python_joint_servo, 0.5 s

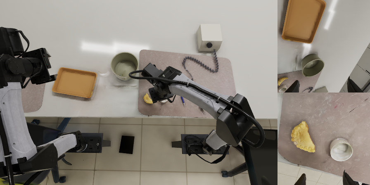R joints 46 102 76 -64 1 27, 222 -76 88, 1 0 -100, 33 -94 0, 49. L joints 12 76 98 -84 6 -94, 274 347 316, 49 -1 -87, 85 26 47, 65. Camera -2 16 871, 30 1 -95, 1 -100 -1
right.servo_j([0.808, 1.776, 1.320, -1.108, 0.015, 0.475])
right.gripper.move(0.049)
left.servo_j([0.207, 1.334, 1.713, -1.465, 0.113, -1.645])
left.gripper.move(0.065)

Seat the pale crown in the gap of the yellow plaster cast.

right.servo_j([0.753, 1.737, 1.223, -1.077, 0.013, 0.651])
right.gripper.move(0.050)
left.gripper.move(0.064)
